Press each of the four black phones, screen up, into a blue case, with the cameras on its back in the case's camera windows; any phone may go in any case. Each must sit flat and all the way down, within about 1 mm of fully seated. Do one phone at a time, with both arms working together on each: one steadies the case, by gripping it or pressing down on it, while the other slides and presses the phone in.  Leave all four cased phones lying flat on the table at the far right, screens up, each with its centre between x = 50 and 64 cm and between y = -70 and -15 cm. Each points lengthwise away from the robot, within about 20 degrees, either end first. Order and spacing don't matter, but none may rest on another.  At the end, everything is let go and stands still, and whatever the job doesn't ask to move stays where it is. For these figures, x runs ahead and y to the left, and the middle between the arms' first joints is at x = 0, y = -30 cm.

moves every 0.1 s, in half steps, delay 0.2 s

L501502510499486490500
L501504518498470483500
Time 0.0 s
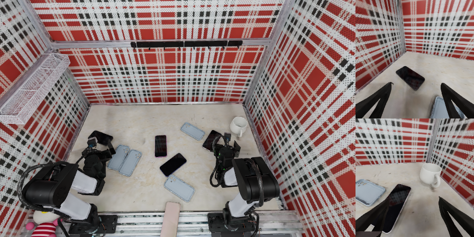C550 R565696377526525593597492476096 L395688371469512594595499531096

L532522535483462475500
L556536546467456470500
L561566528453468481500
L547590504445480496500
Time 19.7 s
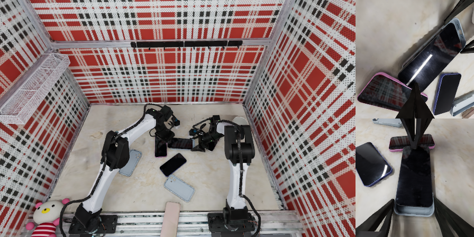C550 R520716382424565500499499600074 L483711385528596498570478432000

L477502507511504506500
L487494506511504503500
L490484507508502503500
L488480505507502505500
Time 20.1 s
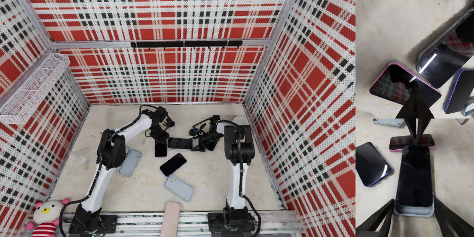C550 R520716382424565500499499600074 L479714385526597498570480432000

L501480504507502505500
L515480505507500505500
L525480504507500505500
L535480503507502505500
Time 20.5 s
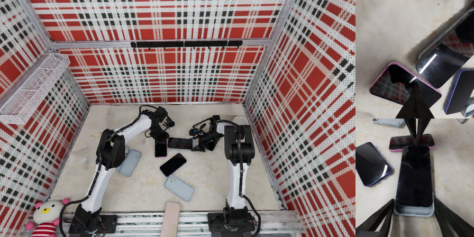C550 R520716382424565500499499600074 L480714385526597499571481432000

L535492500504502504500
L529504496500502506500
L524504497
L524504497
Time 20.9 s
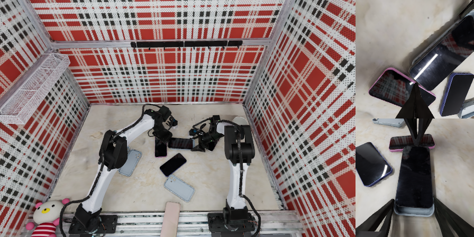C550 R520716382424565500499499600074 L484712385524597501571483432000

L524504497
L524504497
L524504497
L524504497503506500500
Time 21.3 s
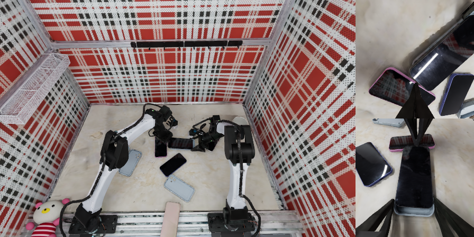C550 R520716382424565500499499600074 L484712385523597500572483432000

L524504497501506499500
L524504497503506497500
L524504497502506496500
L524504497502504496500
